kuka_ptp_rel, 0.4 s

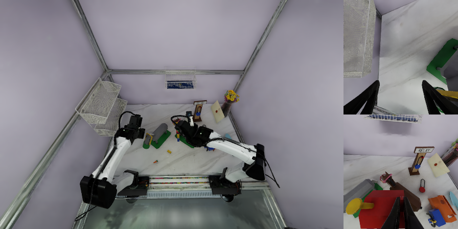R joints 59 86 79 -45 49 39, 300 -58 269, 85 -5 -53, -1 -100 8, 6. L joints -11 65 58 -51 -23 1, 289 313 202, 56 29 -78, 0 -94 -35, 85. Camera -125 63 892, 63 -2 -77, -1 -100 1

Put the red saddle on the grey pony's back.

R: PTP_REL {A1 -3.04, A2 3.34, A3 -0.59, A4 13.30, A5 -15.57, A6 -14.95}
R: GRIP(0.0)
